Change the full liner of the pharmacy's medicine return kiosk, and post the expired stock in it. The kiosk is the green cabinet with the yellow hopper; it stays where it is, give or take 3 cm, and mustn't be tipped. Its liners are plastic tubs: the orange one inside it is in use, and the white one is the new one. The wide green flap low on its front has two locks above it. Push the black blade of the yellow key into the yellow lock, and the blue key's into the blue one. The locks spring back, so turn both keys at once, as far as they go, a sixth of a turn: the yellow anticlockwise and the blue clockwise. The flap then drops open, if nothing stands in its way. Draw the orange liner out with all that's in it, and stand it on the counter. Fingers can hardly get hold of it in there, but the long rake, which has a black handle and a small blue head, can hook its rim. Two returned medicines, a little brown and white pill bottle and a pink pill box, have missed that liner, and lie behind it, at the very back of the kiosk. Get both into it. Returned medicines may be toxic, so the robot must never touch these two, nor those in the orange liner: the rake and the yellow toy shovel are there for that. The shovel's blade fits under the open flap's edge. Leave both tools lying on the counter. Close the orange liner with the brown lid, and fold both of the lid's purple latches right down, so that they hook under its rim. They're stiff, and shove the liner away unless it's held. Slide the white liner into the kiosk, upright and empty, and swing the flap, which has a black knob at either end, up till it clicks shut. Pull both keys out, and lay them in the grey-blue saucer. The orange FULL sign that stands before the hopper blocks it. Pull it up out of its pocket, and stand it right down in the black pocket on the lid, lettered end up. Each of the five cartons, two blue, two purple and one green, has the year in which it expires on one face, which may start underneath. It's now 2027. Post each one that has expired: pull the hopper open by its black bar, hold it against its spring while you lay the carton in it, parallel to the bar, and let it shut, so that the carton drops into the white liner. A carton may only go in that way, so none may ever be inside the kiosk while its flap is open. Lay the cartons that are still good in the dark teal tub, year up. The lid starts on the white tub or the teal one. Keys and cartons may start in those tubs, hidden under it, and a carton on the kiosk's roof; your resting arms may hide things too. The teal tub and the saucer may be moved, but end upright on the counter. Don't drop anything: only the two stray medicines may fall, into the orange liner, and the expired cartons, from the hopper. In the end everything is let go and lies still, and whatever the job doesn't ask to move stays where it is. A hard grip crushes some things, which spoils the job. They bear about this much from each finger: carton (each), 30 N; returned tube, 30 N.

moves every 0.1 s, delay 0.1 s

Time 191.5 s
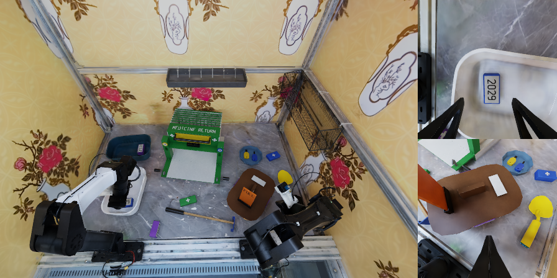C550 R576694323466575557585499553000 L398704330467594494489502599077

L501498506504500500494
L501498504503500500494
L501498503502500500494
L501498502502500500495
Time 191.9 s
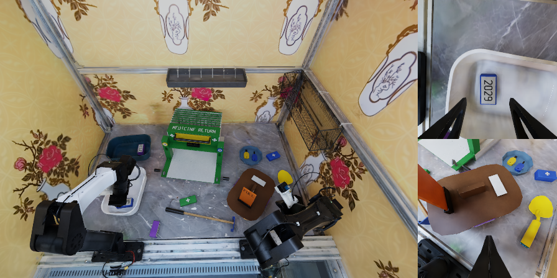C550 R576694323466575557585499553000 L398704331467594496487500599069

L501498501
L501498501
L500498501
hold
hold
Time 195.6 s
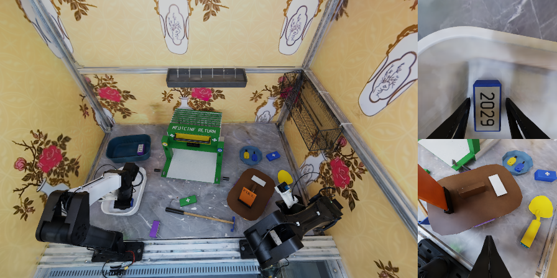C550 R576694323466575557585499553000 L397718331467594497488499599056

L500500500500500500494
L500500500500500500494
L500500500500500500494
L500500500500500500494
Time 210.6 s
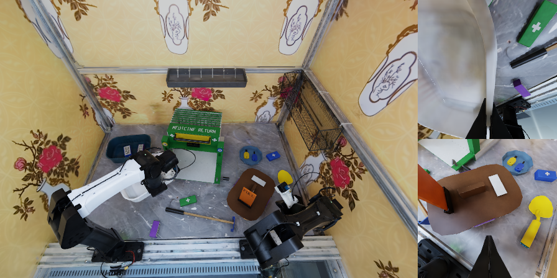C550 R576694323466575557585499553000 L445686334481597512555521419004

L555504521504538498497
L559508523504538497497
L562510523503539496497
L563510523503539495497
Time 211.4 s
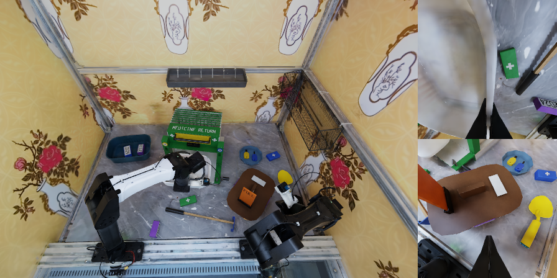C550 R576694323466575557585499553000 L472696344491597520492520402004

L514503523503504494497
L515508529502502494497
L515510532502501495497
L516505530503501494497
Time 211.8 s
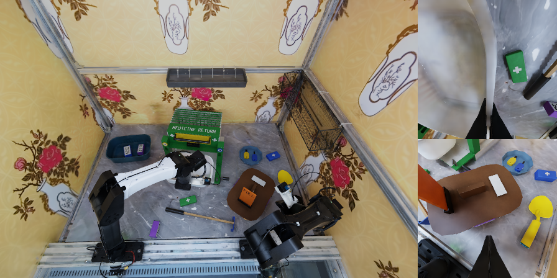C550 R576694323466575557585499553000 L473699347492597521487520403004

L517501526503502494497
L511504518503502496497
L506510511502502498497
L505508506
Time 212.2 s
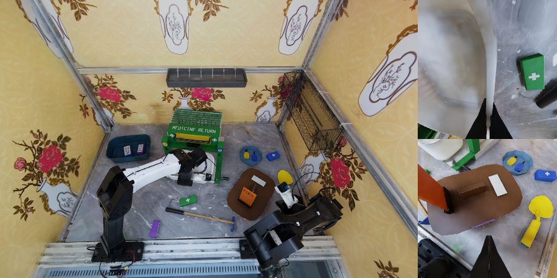C550 R576694323466575557585499553000 L474703355492597522487521403004

L504505504
L505502504501501497537
L505500503501500497537
L504501503501500498525
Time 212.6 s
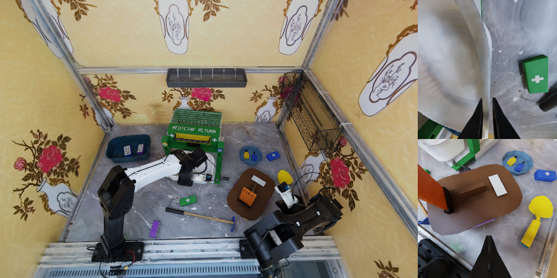C550 R576694323466575557585499553000 L475705355492597522486521403027

L503501502
L503501501
L502501500
hold
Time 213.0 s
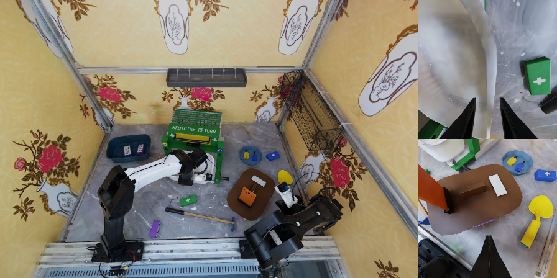C550 R576694323466575557585499553000 L475705356493597523486522403039

hold
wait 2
R482496491492499499500 L501473491
R465492481483499498500 L501446482500501499500
R452489476480502496500 L496433485500490495500
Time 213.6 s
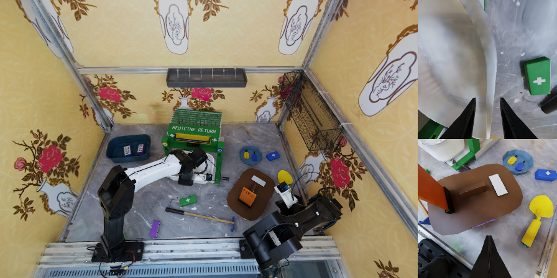C550 R574694322466577554584499554000 L475704355492597522486521403039

R449489475479508496500 L490429490502479491500
R462491482484514495500 L478451491499467491500
R476493489489519494500 L469475490495460492500
R490500497492525494500 L465488492493456492500
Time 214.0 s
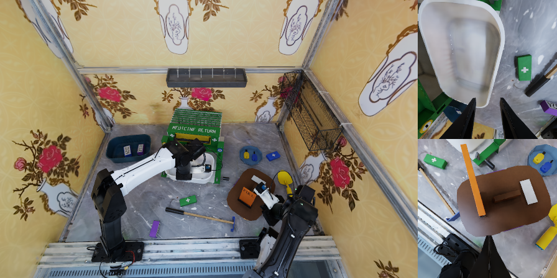C550 R556690316470586542580498560000 L473688354494597522505523403039

R496503503495527492500 L468489493494455490500
R498502511500528491500 L471486493495454489500
R498500518504529490500 L474484493496454488500
R492491524511530492500 L475484494496454488500
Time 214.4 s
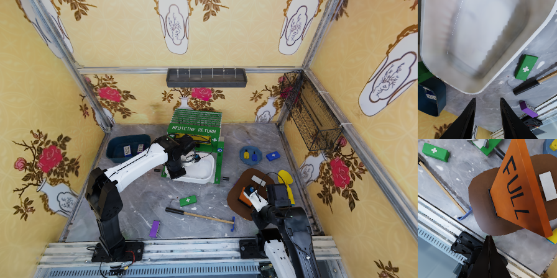C550 R549691311478591535582498558000 L464688354492599514543516411039

R485483529516531495500 L475486494496454489500
R475483529520532494500 L475487495496454489500
R467483529523533494500 L476488496496454490500
R454489530528535491500 L478490498496454490500
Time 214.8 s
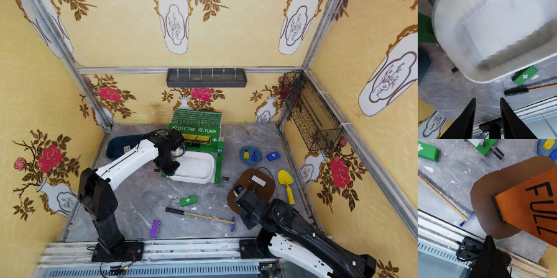C550 R541691312496592539585483549000 L455687356497600508582507443039

R443493531532536490500 L480492500496454490500
R435495535537534494500 L482499504495454491500
R430495536540529500500 L484504508495454492500
R428493538543521510500 L486506510494454492505
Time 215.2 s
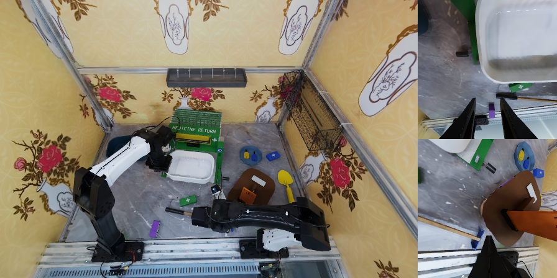C550 R523695317530579554586454520000 L448687359502600503599498485039

R426492540544514514500 L487509510493454493505
R424494541546508521540 L489509514493454492500
R421495543547503527540 L490507519494454492500
R421493545548499534535 L490507520494454492500
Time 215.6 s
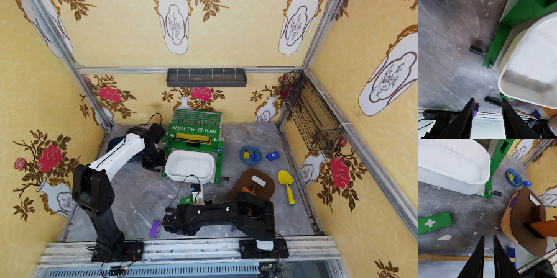C550 R500698327534559573591459490026 L442691363508600499595493530044

R420491546549497538512 L491508522494454493500
R432489540542496533506 L491508522494454493500
R443487534536495526500 L491508522494454493500
R467484523525497514500 L490509522494454493500
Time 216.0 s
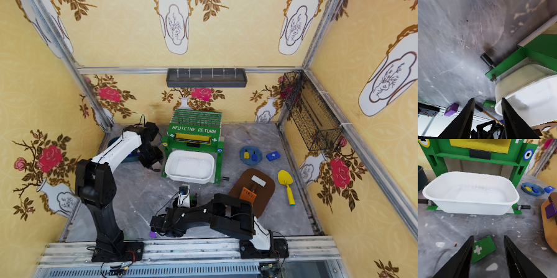C550 R479702338517538591599492485049 L437696369514599497572492569044

R487484514517499503500 L490509522494454493500
R497488507512500498500 L491511519493456493500
R500491505510501497500 L491514515492458494500
R500493505509501498500 L495509509493470495500
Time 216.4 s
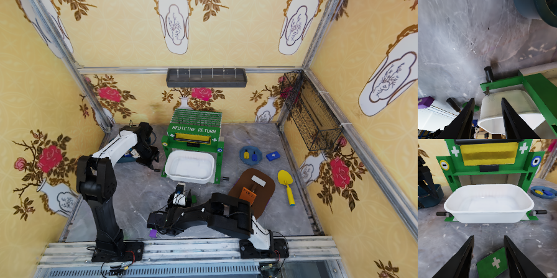C550 R474700341512529595599502487049 L431701375521598498535494594044

R501494504508501498500 L499504504495482497500
R501494504508501498500 L503501499497491498500
R501494504508501498500 L503499498498495499500
R502495504507501498500 L503499497498497499500
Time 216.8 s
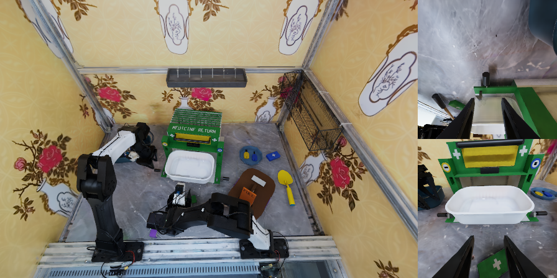C550 R473699342512527596599502487049 L430703377524597499516497599044

R502496503505501498500 L502499496498498499500
R501496502503501499500 L502499496
R500497501 L501499496
L501499496
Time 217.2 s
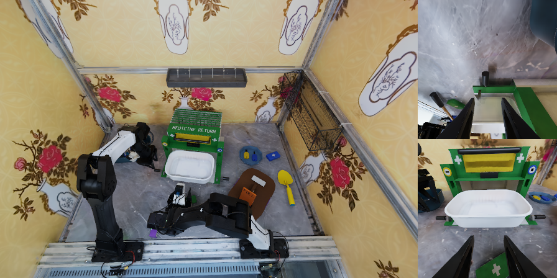C550 R474698342513522597599501486049 L430703377525597500514497599044

L501499497
L500499497
hold
hold
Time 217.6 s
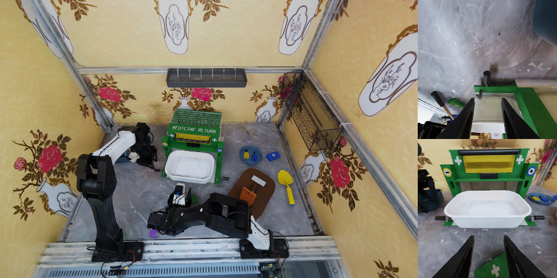C550 R474698342514521597599500486049 L430703376525597498514498599044

hold
hold
hold
hold
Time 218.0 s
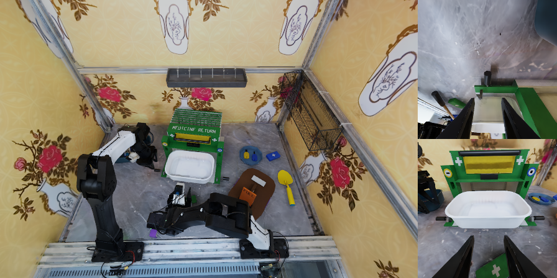C550 R474698342514521597599500486049 L430703376525597498514499599044

R494508512501499507500 L500515496499500501500
R489514524501499513500 L500530492498500501500
R494519532501498509500 L500533493
R496518533500498503500 L500527502
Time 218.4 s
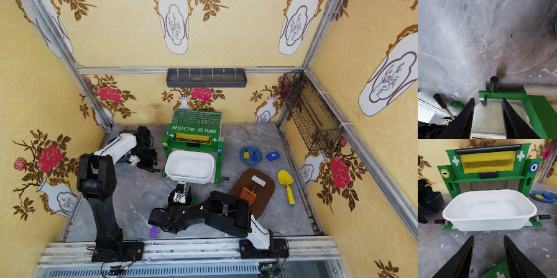C550 R474700347514521597599506485049 L430709372524597493514503599044

R497513529499496499500 L501520510504500500500
R497508526499495497500 L501520511504500500500
R499504525499495497500 L501520513504500500500
R499502526499495498500 L502519515504500500500
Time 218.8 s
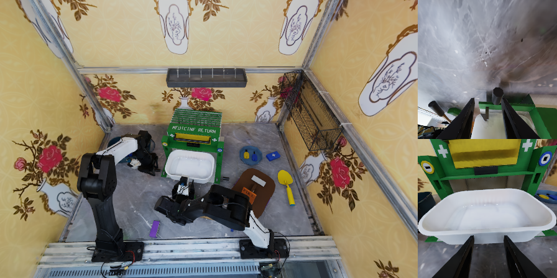C550 R476704357515520597599504483049 L430714372524597495514502599044

R499502528499495498500 L501514513503500500500
R500502529499495498500 L501510510
R496499532499495499500 L501507507
R493495536500494501500 L500506506
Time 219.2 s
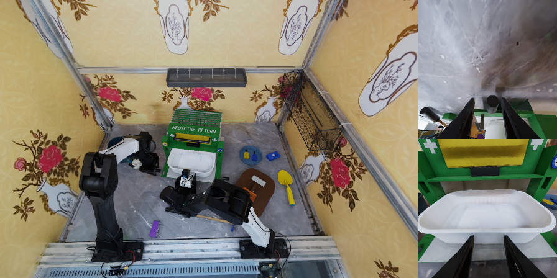C550 R479705367517520597598501483049 L430717374525597497514499599044

R491495537500494502500 L500506505
R490493538501494502500 L500506504
R491494538501494502500 L500505504
R492494537501493502500 L500503503
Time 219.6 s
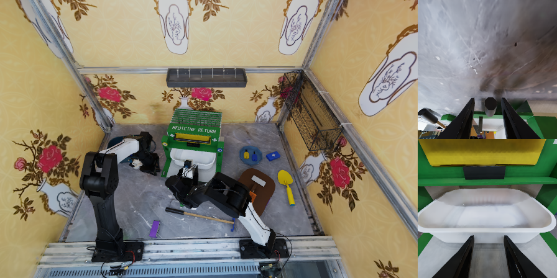C550 R481705379518521596598500482049 L430718375525597498514499599044

R492495532501493502500 L500501502
R491494527502493503500
R490494522502493503500
R489494520502494503500
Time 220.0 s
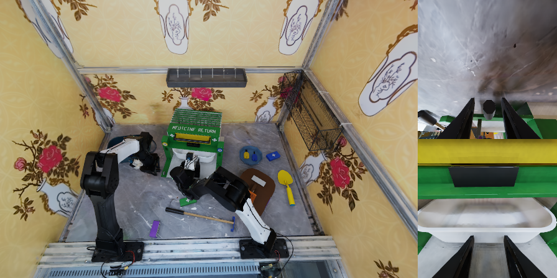C550 R482705389517521596598499483049 L430718376525597498514499599044

R491493521502494503500
R492493522502495503500
R492494515502495502500
R491494508502495502500
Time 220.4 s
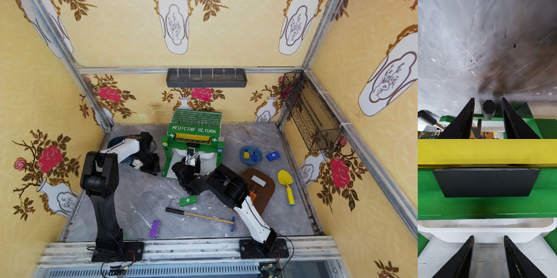C550 R482705395517521596599499483049 L430718376525597498514499599044

R488493481502495502500
R486491458502495502500
R487493440501497500500
R485485431502498502500
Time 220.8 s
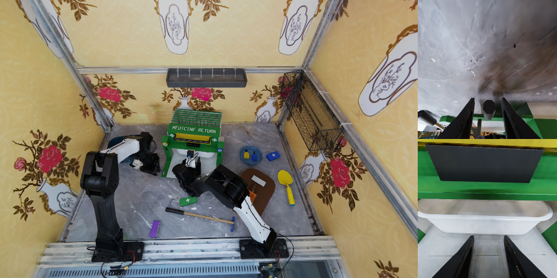C550 R482709390516523596599495485049 L430718376525597498514499599044

R489481433502499502500
R497484435501501500500
R499485437501502499500
R498483438501502498500
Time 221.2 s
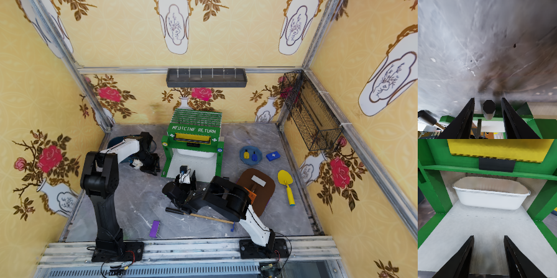C550 R477707368513523596599491489049 L430718376525597498514499599044

R503476443501503499500
R506467449502503501500
R506468460504504507500
R505475467505504512500
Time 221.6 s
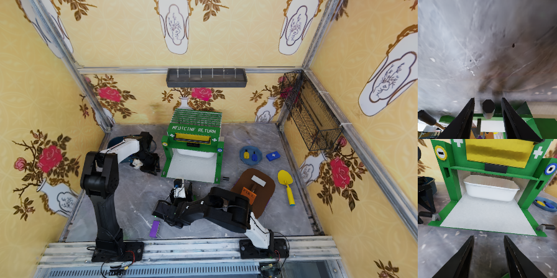C550 R474703350513524596599489489049 L430718376525597498514499599044

R506484479504504510500
R507490488503503507500
R506494495503502504500
R504496496
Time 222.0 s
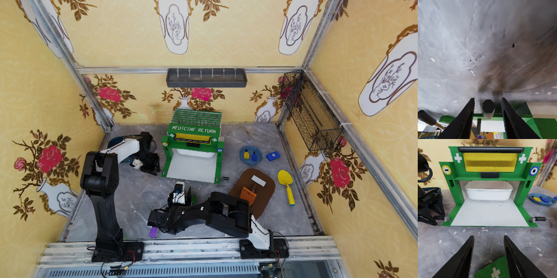C550 R474699344514522597599498486049 L430718376525597498514499599044

R502496497
R501496497
R501497498
R501497499
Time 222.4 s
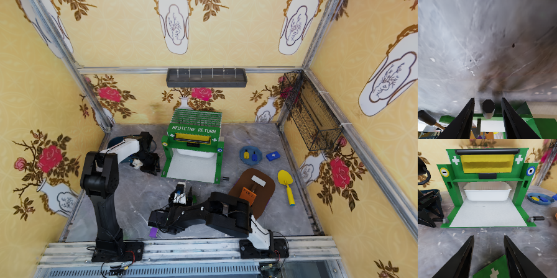C550 R475698344515521597599500485049 L430718376525597498514499599044

R501498499
hold
hold
R499498499
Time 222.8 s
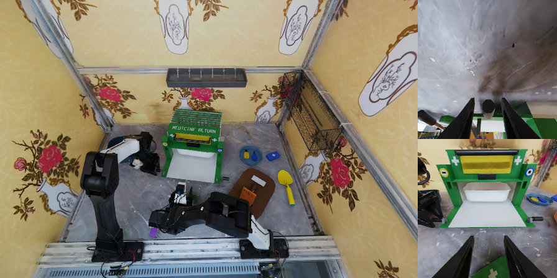C550 R476698344515520597599499485049 L430718376525597498514499599044

R498497499
R499497500
R499497500
R500497500
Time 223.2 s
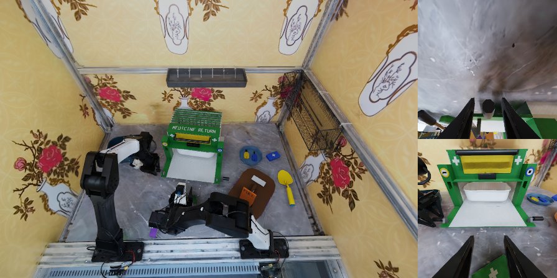C550 R475698343515520597599500485049 L430718376525597498514499599044

R500498500
hold
hold
hold
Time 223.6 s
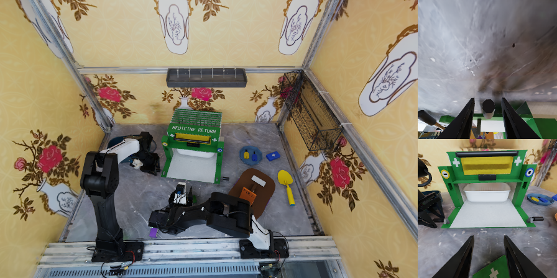C550 R475698343514520597599501485049 L430718376525597498514499599044

L500500500500500500460
L500499500500500500460
L500500500500500500477
L500500500500501500485
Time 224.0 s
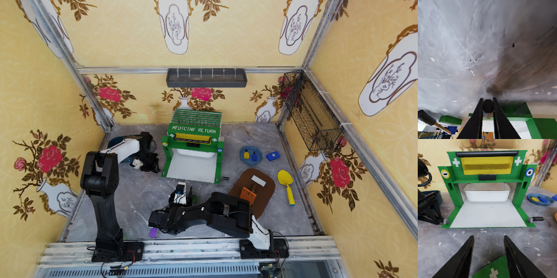C550 R475698343514520597599501485049 L430718376525597498513499599016

L500500500500501500485
L500500500500501500485
L500495500
L500491500
L500486500
L500483501
L500481502
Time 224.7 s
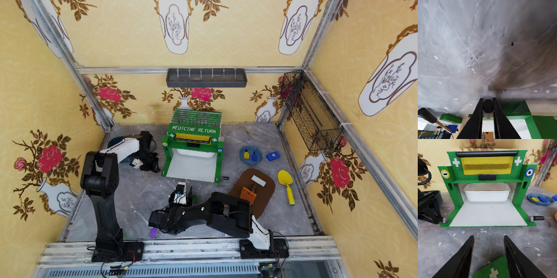C550 R475698343514520597599501485049 L430717376525597497513500599016

L500480503
L501479504
L501479506
L501479507
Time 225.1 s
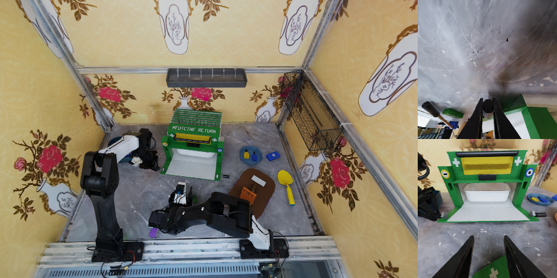C550 R475698343514520597599501485049 L430713376525597496513501599016

L501480508
L501482509
L501483509
L501484510
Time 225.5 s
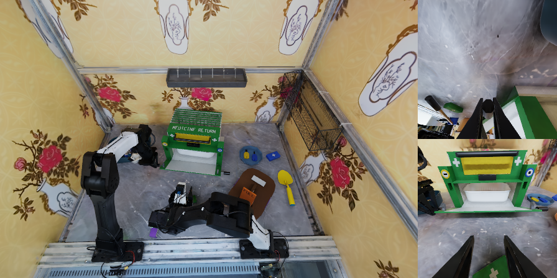C550 R475698343514520597599501485049 L431708378525597497513500599016

L501485511
L502485512
L502486513
L502486514
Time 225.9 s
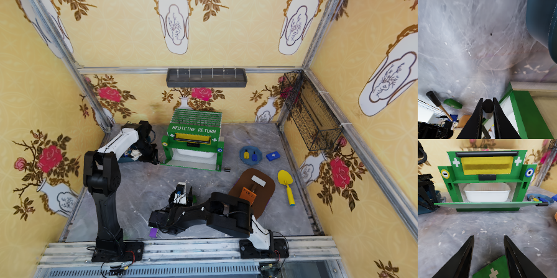C550 R475698343514520597599500485049 L431704381524597496513501599016

L502487515503500500490
L502488516503500500490
L503488517503500500490
L503489518503501500490
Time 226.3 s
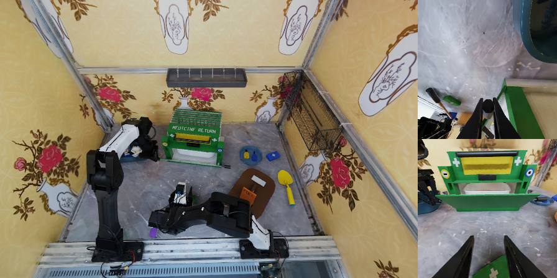C550 R475698343514520597599500485049 L431701384524597495513502599016

L503490519504501499490
L503492519504501499490
L503493519504500499490
L503494520504500500490
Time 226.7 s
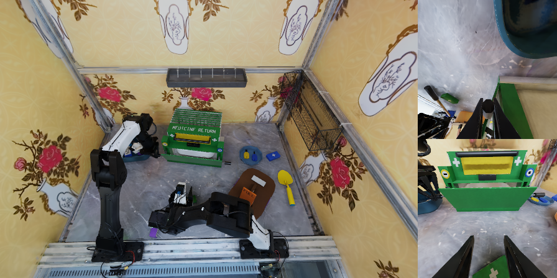C550 R475698343514520597599500485049 L432699388524597495513502599016

L503495521504500500490
L503496521504501500490
L504497521504501499490
L503498515503501499490
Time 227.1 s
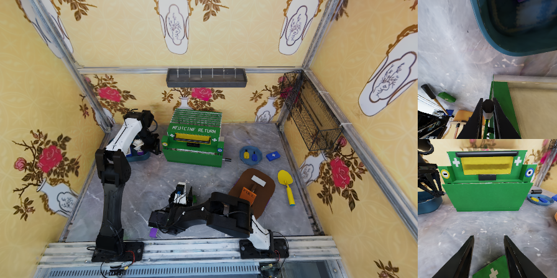C550 R475698343514520597599500485049 L432698392524597495513502599016

L503498512504500499490
L502499511505500499490
L502499512506501499490
L502499512506501499490
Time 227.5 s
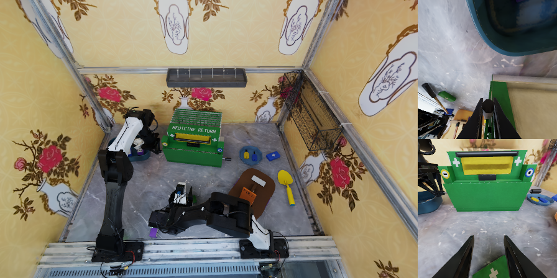C550 R475698343514520597599500485049 L433698393524597493513504599016

L502499512506501500490
L502499511506500500490
L502499511506500499490
L502499511505500499490
L502499510505501499490
L501499506
L501499506
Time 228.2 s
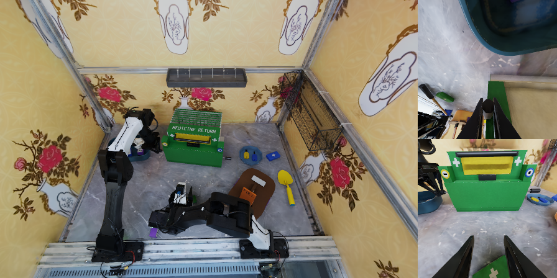C550 R475698343514520597599500485049 L433698394524597495513502599016

L501499506
L501499506
L501499506
L501499506
L501499505
L501499505
L501500505
L501499505
L500499501503500500525
L500500497503500500525
L499499496502500500520
L497496486496499500500
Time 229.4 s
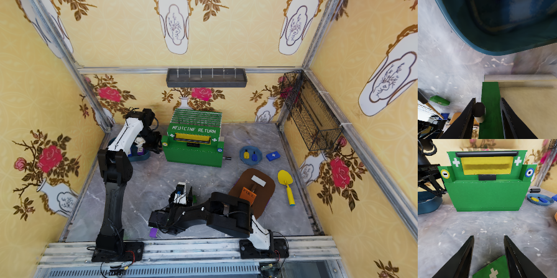C550 R475698343514520597599500485049 L434699398525597501514496599040

L497495485495499501500
L497495485495499501500
L496495485495499501500
L497495485495499500500
L497495485495499500500
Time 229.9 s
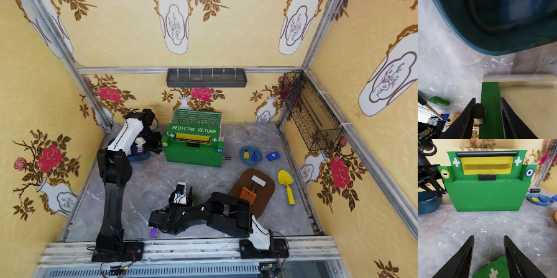C550 R475698343514520597599500485049 L434699398525597501515495599040

L497495485494499501500
L496496485494499501500
L496498486494499501500
L497498487494499501500
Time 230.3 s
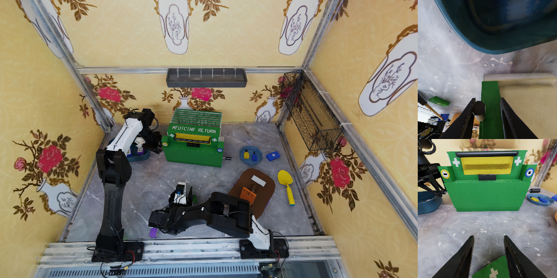C550 R475698343514520597599500485049 L434698398525597502515494599040

L497500488494499501500
L498503490495499501500
L498503494496499500500
L499503497
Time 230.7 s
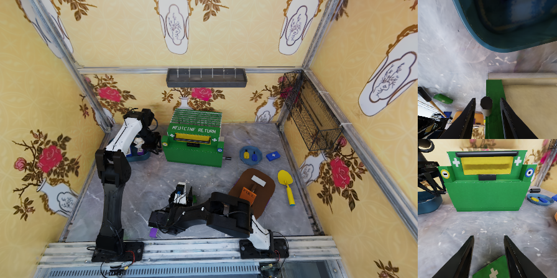C550 R475698343514520597599500485049 L433697395525597499515497599040

L500503499
L501503501
L500503502
L500502503
